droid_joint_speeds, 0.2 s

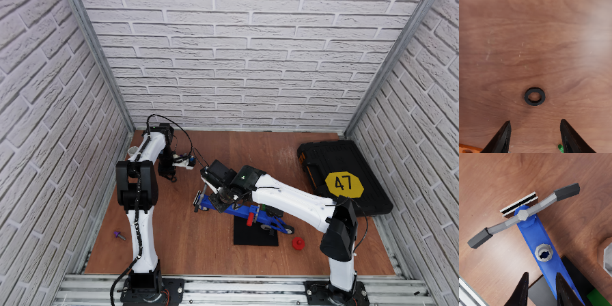R joints 59 113 106 -59 7 13, 259 92 163, 29 28 -91, 71 -71 1, 28. L joints 1 129 111 -71 0 86, 438 315 55, -1 0 -100, -100 -9 1, 50. Camera -115 66 891, 63 -1 -78, 1 -100 2

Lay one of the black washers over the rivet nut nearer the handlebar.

[0.00, 0.03, 0.03, -0.02, 0.00, 0.00, 0.70, 0.00, 0.00, 0.00, 0.00, 0.00, 0.00, 0.47]
